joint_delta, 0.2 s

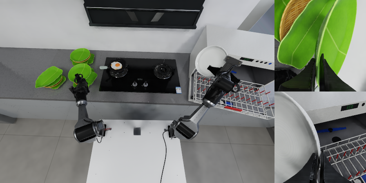R joints -40 66 -99 4 63 -1, 245 -474 366, 73 -54 -43, -60 -80 1, 4. L joints 23 63 -45 -10 19 -91, 315 418 138, 79 32 -53, 43 33 84, 6. Camera -177 6 865, 48 0 -88, 1 -100 1

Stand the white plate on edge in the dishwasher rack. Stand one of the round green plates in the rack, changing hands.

R439539477472424475496 L500500500500500500494
